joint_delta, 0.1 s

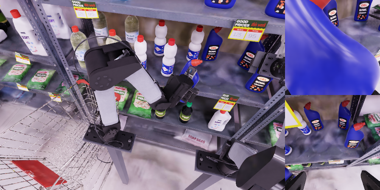R joints -18 52 61 -47 -14 -6, 275 -277 280, 80 -1 -61, -6 -100 -6, 92. L joints -56 93 30 36 -34 -8, 297 -38 98, 88 -30 -37, -36 -92 -12, 87. Camera -249 22 672, 60 16 -79, 26 -97 0

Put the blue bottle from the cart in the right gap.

R502488533501492466501 L447614600610349490460
